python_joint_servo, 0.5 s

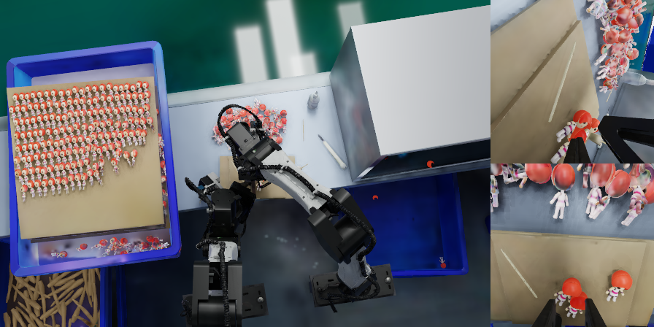R joints 33 113 81 -53 4 38, 327 32 52, 11 -1 -99, -9 -100 0, 25. L joints -9 85 12 36 22 -75, 297 55 36, 67 -49 -56, 46 -32 83, 0. Camera 29 110 1413, 23 -3 -97, -15 -99 0
right.servo_j([0.578, 1.967, 1.410, -0.933, 0.070, 0.660])
right.gripper.move(0.025)
left.servo_j([-0.149, 1.482, 0.214, 0.621, 0.388, -1.302])
left.gripper.move(0.000)

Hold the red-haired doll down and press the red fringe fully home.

right.servo_j([0.570, 2.023, 1.436, -0.937, 0.064, 0.704])
left.servo_j([-0.155, 1.528, 0.247, 0.593, 0.384, -1.305])
